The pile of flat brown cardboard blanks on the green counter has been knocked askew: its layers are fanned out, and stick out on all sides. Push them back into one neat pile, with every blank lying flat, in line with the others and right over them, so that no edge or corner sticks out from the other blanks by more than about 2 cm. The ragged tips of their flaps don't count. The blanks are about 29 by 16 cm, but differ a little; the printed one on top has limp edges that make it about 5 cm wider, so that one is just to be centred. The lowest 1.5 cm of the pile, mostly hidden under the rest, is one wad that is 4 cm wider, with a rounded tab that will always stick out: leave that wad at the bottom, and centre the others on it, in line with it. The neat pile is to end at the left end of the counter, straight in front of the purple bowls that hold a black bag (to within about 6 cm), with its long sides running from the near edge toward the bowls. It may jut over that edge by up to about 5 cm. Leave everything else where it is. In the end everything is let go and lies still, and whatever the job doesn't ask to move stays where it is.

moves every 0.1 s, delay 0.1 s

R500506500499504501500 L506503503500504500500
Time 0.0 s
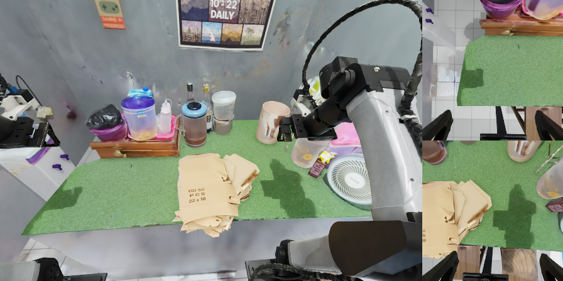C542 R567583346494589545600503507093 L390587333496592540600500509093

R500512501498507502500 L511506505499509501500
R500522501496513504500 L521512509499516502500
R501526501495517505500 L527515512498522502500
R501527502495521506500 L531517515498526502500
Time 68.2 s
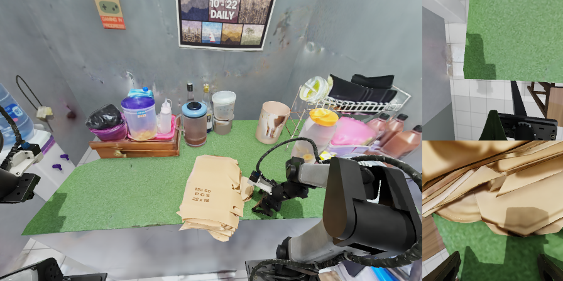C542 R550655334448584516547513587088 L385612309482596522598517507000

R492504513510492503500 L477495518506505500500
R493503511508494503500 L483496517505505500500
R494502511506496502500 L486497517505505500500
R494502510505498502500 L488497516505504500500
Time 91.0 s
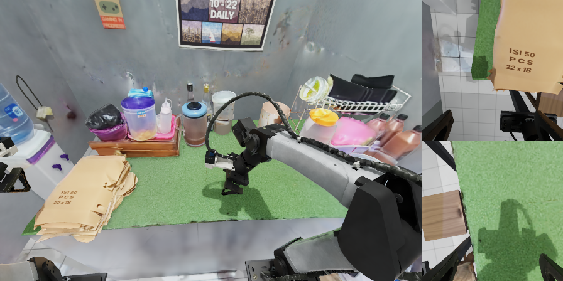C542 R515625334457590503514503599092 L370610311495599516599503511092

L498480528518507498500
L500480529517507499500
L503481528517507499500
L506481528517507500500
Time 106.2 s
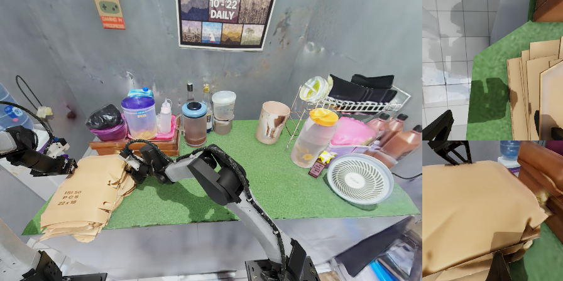C542 R416647361411541521524503597000 L362650356509596528599490504092

R493504496
R496505495
R497506494
R498506494
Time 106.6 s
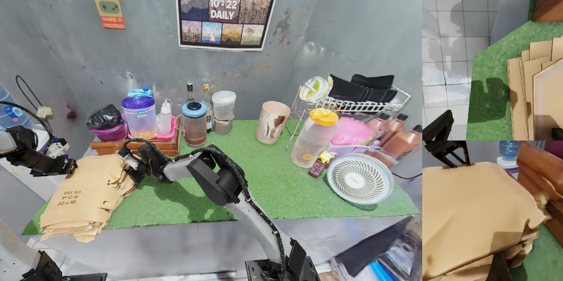C542 R414647362411541521525503597000 L362650356509596528599490504092

R498506494
R498506494
R498506494
R499506494
R499506494
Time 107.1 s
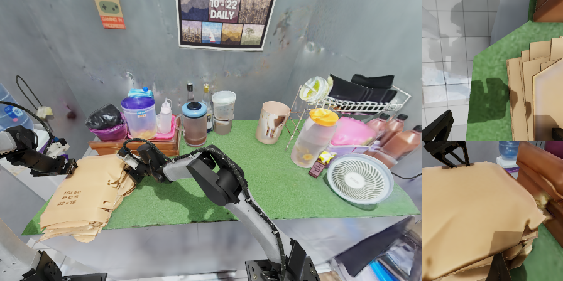C542 R414646362412541522525503597000 L362650356509596528599490504092

R499506495
R500506495
R500506495
R500505495
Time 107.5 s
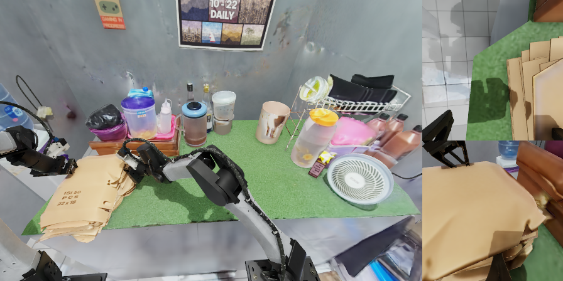C542 R414647362412542522525504597000 L362650356509596528599490504092

R500505495
R500505495
R500505496
R500505496
R500505496
R500504496
R500504496
R500504496
R512505498
R522506500
R527505503
R523495508500501499500
R519486515502503500500
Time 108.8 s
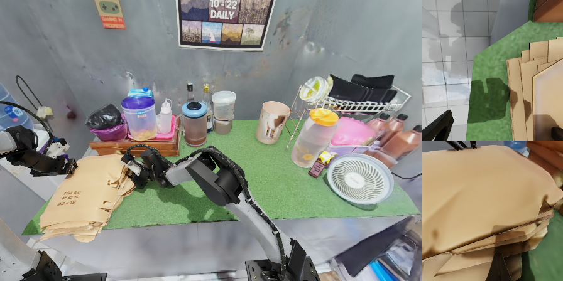C542 R417652358412544517522506597000 L362650356509596528599490504092

R516490517502504500500
R514492519503505500500
R510492519503505499500
R506492519502505499500
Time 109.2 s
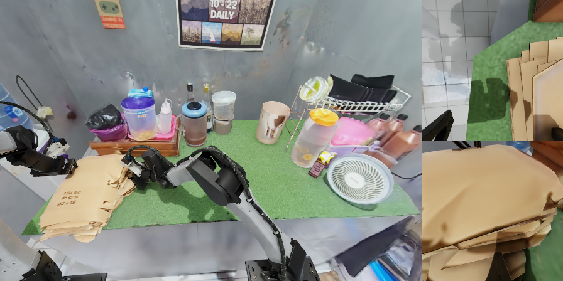C542 R418652356411543516521507598000 L362650356509596528599490504092

R504491518502505499500
R501491518503505499500
R499491518503505500500
R499491519504506501500
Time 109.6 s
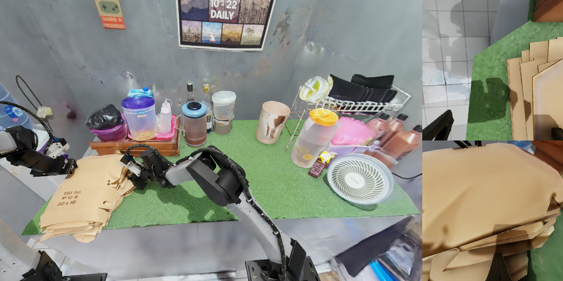C542 R417652356412545515520508598000 L362650356509596528599490504092

R499492520504506501500
R498492519504506501500
R499492519504506501500
R501492519504506501500
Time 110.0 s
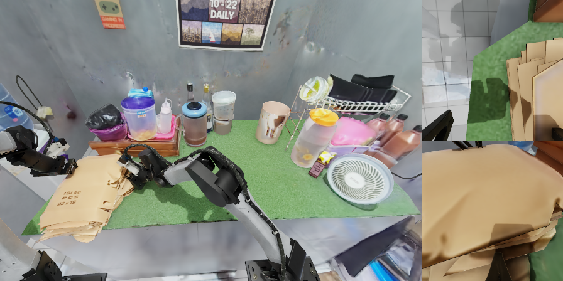C542 R415652356412545515520507598000 L362650356509596528599490504092

R502492518504506501500
R502492518504506501500
R502492518504506501500
R502492518504506501500
R502492518504505501500
R502492518504505501500
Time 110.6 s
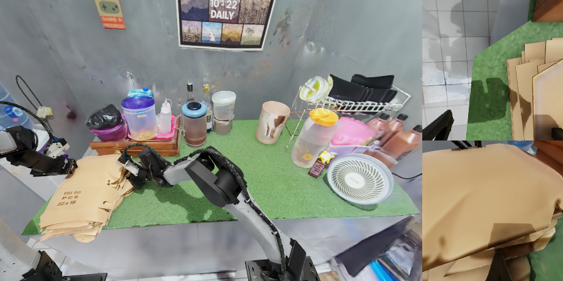C542 R415652356412545515520507598000 L362650356509596528599490504092

R515489517504505502500 L488491499
R527485516504506502500 L476482499
R540481514504505501500 L477469494
R550477514502506499500 L484461487
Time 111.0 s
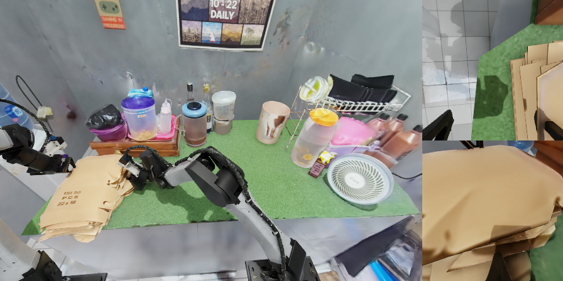C542 R417652355411544515520507598000 L358647356508596528599490504092

R542476516503505500500 L498468484
R544471520504506500500 L505463479
R543459522506506501500 L505455476
R546447520507506501500 L502448473
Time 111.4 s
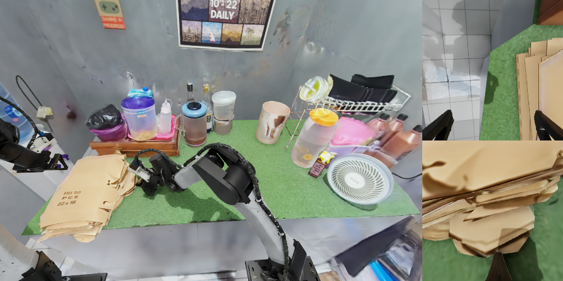C542 R429656350415551511520511597000 L355640352510596526599489504092

R534447523508505503500 L501456479
R533446522508505503500 L503462480
R537449518508505502500 L505467478
R546452513507504499500 L505464475
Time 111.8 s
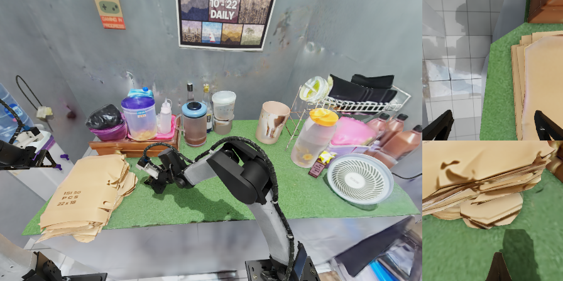C542 R439650349417555511521512597000 L354629346509596527599490504092

R537453517508505501500 L503467480
R536452517508504500500 L503468482
R540456514507504499500 L505471482
R548457510506504496500 L505472480
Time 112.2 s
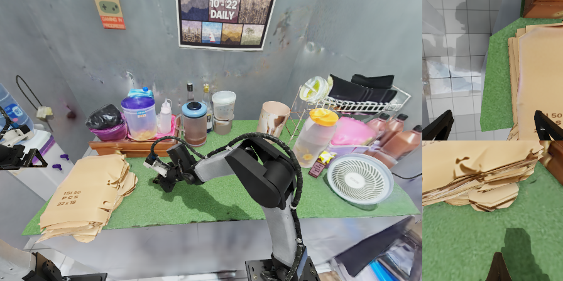C542 R448645347419558510521512597000 L354623342509596527599489504092

R539460513506504498500 L504475484
R539460512506504498500 L504473483503500503500
R542464509505503496500 L504473481503500504500
R549464506505504495500 L504471478503500505500
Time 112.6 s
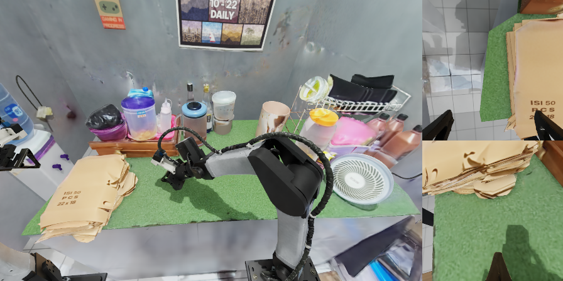C542 R459639344424564509521512597000 L355618337509596527599489504092

R541465509506504497500 L504475481503500505500
R537467508506503497500 L504478482503500505500
R534472507506503497500 L503482483502500505500
R534474508505503497500 L503484482501499505500
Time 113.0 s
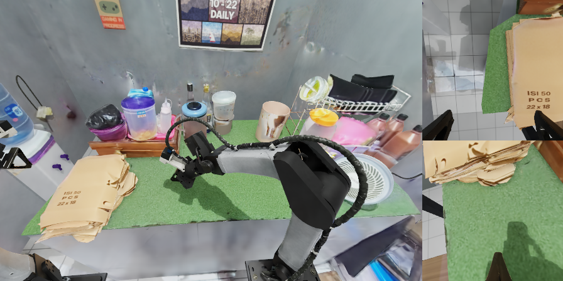C542 R469634342428569507522512597000 L355611332505595529600493504092

R531472510506504498500 L503486483501499504500
R527472511507503499500 L503489484500499504500
R522474512507503500500 L503492486500499503500
R520474513508503501500 L503494487499500503500
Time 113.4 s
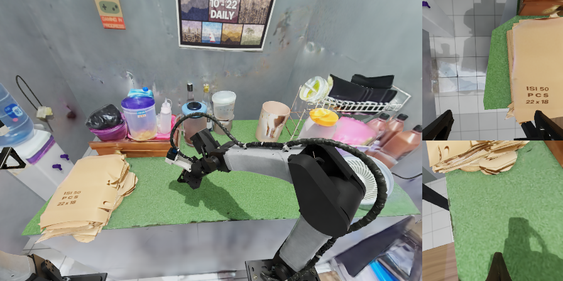C542 R475632340432573505522514597000 L355608329503595532600496505092

R518472514508504502500 L502495487499500503500
R517471515509504502500 L502494486499499503500
R517471515509504502500 L502494486499499504500
R517471516509504502500 L502494487500499504500
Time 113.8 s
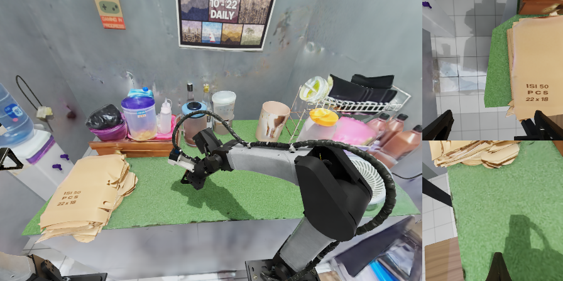C542 R478632338434575503522515597000 L355606328502595532600497505092

R514472518509504503500 L503495488499499503500
R511473519510504504500 L502497490
R509473520510504505500 L501498492
R507472520511504505500 L501498492
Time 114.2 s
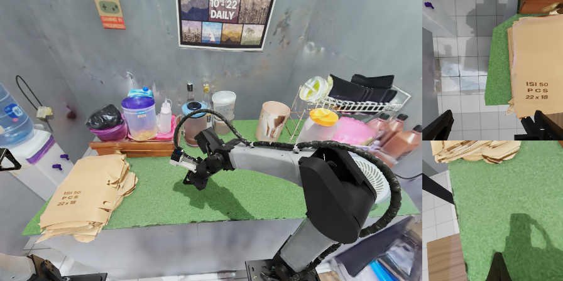C542 R480632337436577502522515596000 L356606327501595532600498505092

R507472520510504505500 L501498493
R507472520510504505500 L501498493
R506475518510504504500 L501498493
R502482513508503503500 L501499495
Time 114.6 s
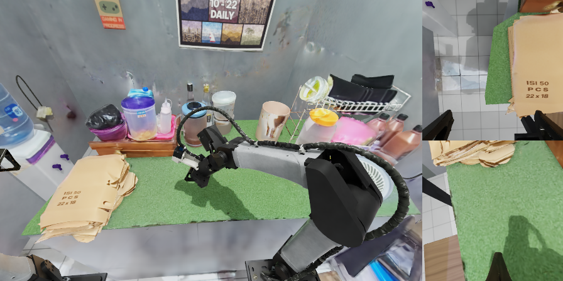C542 R482628340434575506523512596000 L356605326500595531600499505092

R500490508505501501500 L500500498
R499497506
R500500504
R500502502
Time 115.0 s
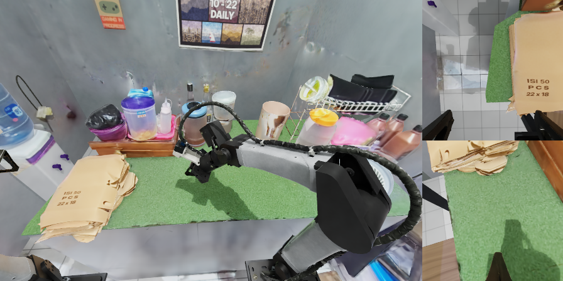C542 R482624342432573511524507597000 L356605325498595531600500506092

R501503501
R500503500
R500503500
R500503500
R500503500
R500503500
R500503500
R500502499
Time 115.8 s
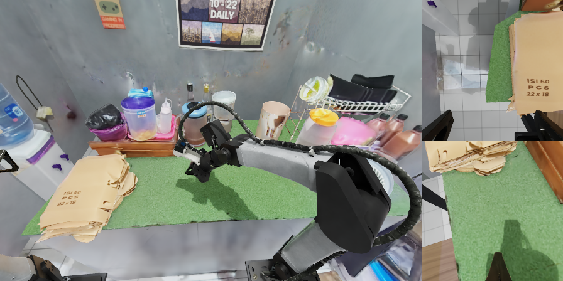C542 R482624342433573512524507597000 L356605325498595531600500506092

hold
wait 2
R500501499500500500540
R500501499500500500540
R500501499500500500540
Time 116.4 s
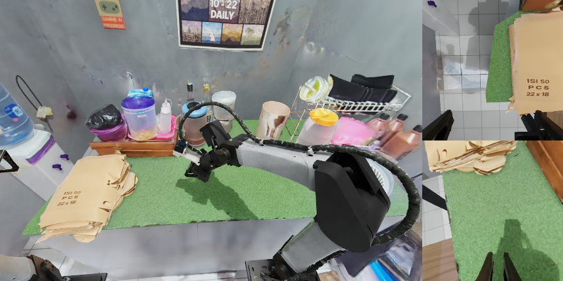C542 R482624342433573512524507597026 L356605325498595531600500506092

R500501499500500500540
R500501499499500500540
R500501499499500500528
R500501499499500500511
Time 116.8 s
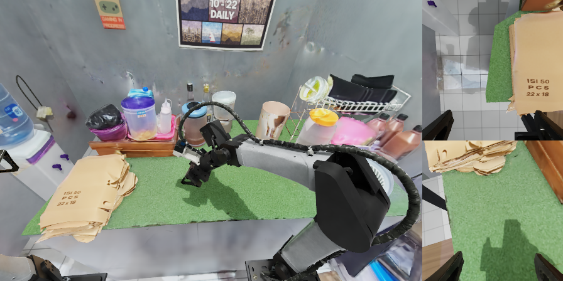C542 R482624343433573512524507597085 L356605325498595531600500506092

hold
hold
hold
hold
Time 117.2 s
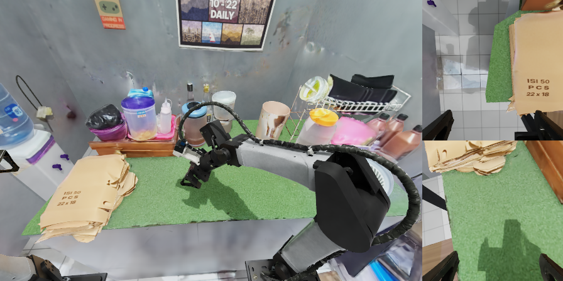C542 R482624343433573512524507597092 L356605325498595531600500506092

hold
hold
hold
hold
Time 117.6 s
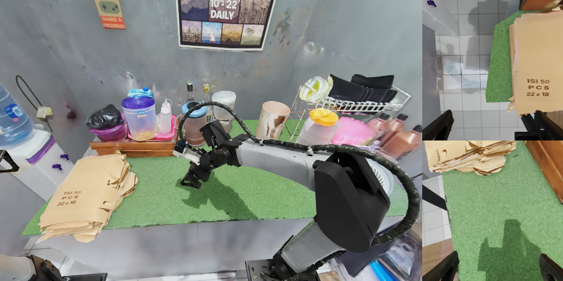C542 R482624343433573512524507597092 L356605325498595531600500506092

hold
hold
hold
hold
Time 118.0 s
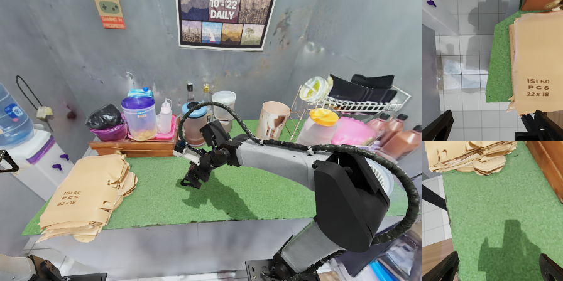C542 R482624342433573512524507597092 L356605325498595531600500506092

hold
hold
hold
hold
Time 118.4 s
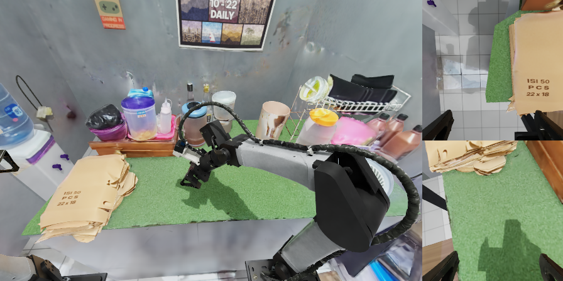C542 R482624342433573511524507597092 L356605325498595531600500506092

done
